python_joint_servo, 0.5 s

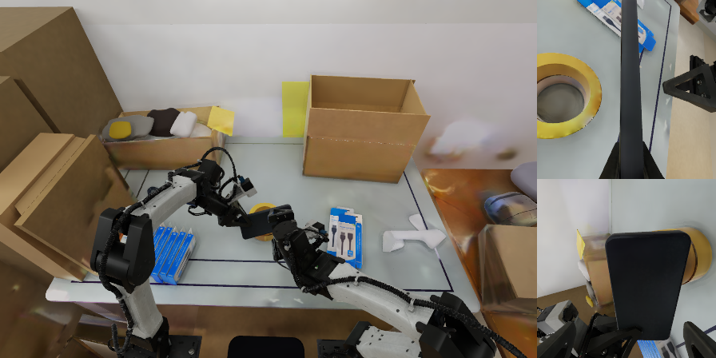R joints 48 68 37 2 25 105, 292 -43 179, 84 32 -43, -42 -11 -90, 93. L joints -15 105 82 -57 50 42, 319 43 148, -11 -77 -63, -85 -26 46, 14. Camera -128 -42 850, 66 3 -75, 3 -100 -1
right.servo_j([0.846, 1.178, 0.650, 0.029, 0.431, 1.840])
right.gripper.move(0.093)
left.servo_j([-0.269, 1.835, 1.429, -1.002, 0.874, 0.731])
left.gripper.move(0.014)

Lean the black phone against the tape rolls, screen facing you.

right.servo_j([0.644, 0.824, 0.532, -0.238, 0.285, 1.725])
right.gripper.move(0.094)
left.servo_j([-0.266, 1.905, 1.419, -1.023, 0.842, 0.991])
left.gripper.move(0.000)
